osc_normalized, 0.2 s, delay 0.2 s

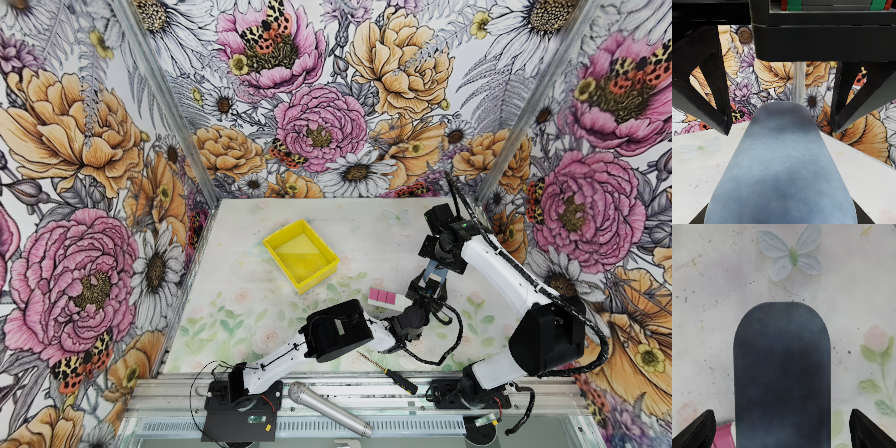R 332 -262 171, 35 -22 -91, -52 -86 1, 82. L 290 -239 134, 85 -51 13, -51 -86 -1, 60. Camera -138 61 902, 64 0 -77, -1 -100 0

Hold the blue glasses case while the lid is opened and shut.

[0.002, -0.003, 0.002, 0.000, 0.007, 0.001, -0.37, 0.000, 0.000, 0.000, 0.000, 0.000, 0.000, -0.06]
